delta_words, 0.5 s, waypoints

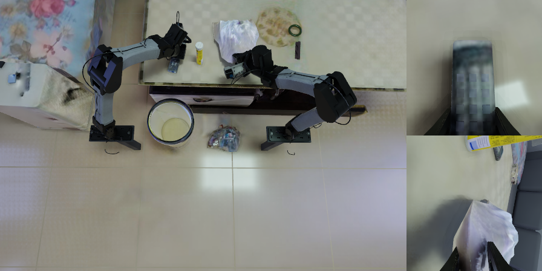R 152 871 554, -54 52 66, -25 -85 46, 29. L -121 928 637, 12 82 56, 97 3 -25, 46. Camera 1409, 0 98 21, 100 0 0

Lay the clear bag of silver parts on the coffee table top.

R right 0 tipaway 0 close 29 L up 4 near 4 tipnear 1 cw 1 tipright 1 close 46
